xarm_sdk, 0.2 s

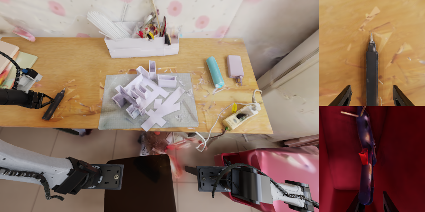R -50 -520 273, -5 -37 -93, 24 -91 34, 33. L 302 515 792, 41 -11 -91, -23 -97 2, 63. Camera 56 -1 1291, 40 1 -92, 2 -100 -1
right.set_servo_cartesian([-49.6, -520.2, 272.8, 159.6, 7.6, 12.1])
right.set_gripper_position(301)
left.set_servo_cartesian([302.0, 514.9, 791.9, 179.0, -24.9, -13.1])
left.set_gripper_position(571)

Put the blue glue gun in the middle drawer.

right.set_gripper_position(300)
left.set_servo_cartesian([301.7, 514.9, 791.8, 179.1, -24.7, -13.1])
left.set_gripper_position(576)
